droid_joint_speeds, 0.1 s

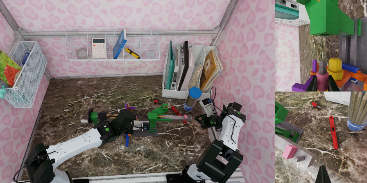R joints -40 85 67 -65 -43 -52, 282 -391 161, 49 48 -73, 35 -87 -34, 0. L joints -56 92 70 -19 -15 55, 291 -50 185, 61 -45 -65, -71 6 -70, 17. Camera -88 -45 979, 57 -3 -82, -5 -100 0

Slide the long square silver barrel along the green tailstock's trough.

[0.11, -0.12, -0.09, 0.11, 0.02, 0.18, 1.00, 0.05, 0.09, -0.03, 0.12, 0.04, 0.04, 1.00]
